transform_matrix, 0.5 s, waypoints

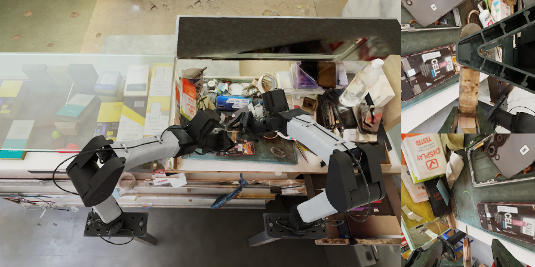R 311 -107 113, 18 68 -71, -19 -68 -71, 59. L 252 -81 117, 20 -72 -67, -19 -70 69, 21. Camera -118 25 887, 47 0 -88, 1 -100 1
right matrix: 0.964 -0.191 0.184 0.311 -0.265 -0.681 0.683 -0.107 -0.005 -0.707 -0.707 0.113; gripper: 0.059
left matrix: 0.963 -0.186 0.196 0.252 0.011 -0.697 -0.717 -0.081 0.270 0.692 -0.669 0.117; gripper: 0.021

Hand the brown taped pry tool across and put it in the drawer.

right matrix: 0.964 -0.192 0.185 0.311 -0.266 -0.682 0.682 -0.107 -0.005 -0.706 -0.708 0.113; gripper: 0.000
left gripper: 0.010
